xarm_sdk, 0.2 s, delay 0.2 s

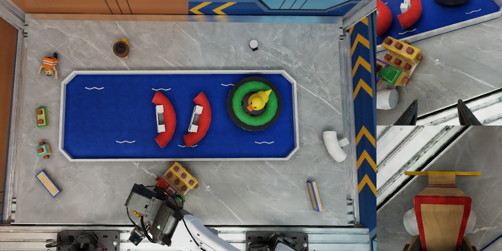R 131 75 67, -14 22 -96, 66 75 7, 31. L 69 -60 106, 71 -18 -68, -29 -96 -5, 52. Camera 301 -10 860, 10 -1 -100, 1 -100 1
right.set_servo_cartesian([131.2, 75.2, 67.2, 175.7, -14.6, 139.8])
right.set_gripper_position(280)
left.set_servo_cartesian([69.3, -59.8, 106.2, -176.1, -46.8, -19.6])
left.set_gripper_position(476)

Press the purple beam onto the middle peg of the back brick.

right.set_servo_cartesian([119.3, 65.9, 72.3, 177.5, -14.9, 141.2])
right.set_gripper_position(488)
left.set_servo_cartesian([69.3, -59.8, 106.1, -176.1, -46.7, -19.5])
left.set_gripper_position(482)
